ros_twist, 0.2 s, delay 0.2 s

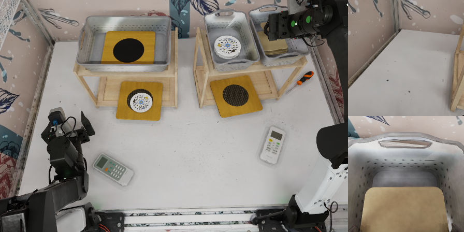R 510 -270 286, 64 10 -76, 13 -99 -2, 79. L 312 389 109, 92 33 -21, 33 -94 -4, 93. Camera -23 50 808, 44 -1 -90, -2 -100 0

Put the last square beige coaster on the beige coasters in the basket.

right_twist: {linear: {x: 0.001, y: 0.001, z: -0.022}, angular: {x: -0.01, y: 0.06, z: 0.00}}
right_gripper: {position: 0.076}
left_twist: {linear: {x: 0.000, y: 0.000, z: 0.000}, angular: {x: 0.00, y: 0.00, z: 0.00}}
left_gripper: {position: 0.093}
